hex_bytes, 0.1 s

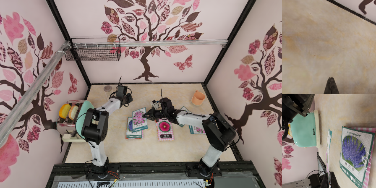R 18 751 437, -89 43 12, 44 90 0, 5. L -104 780 613, 20 74 65, 91 -38 15, 0. Camera 881, 0 76 65, 100 1 0

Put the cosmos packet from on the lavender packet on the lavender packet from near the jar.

7B781E8637FF7FD808FFF7FA7FE804800800800FEF
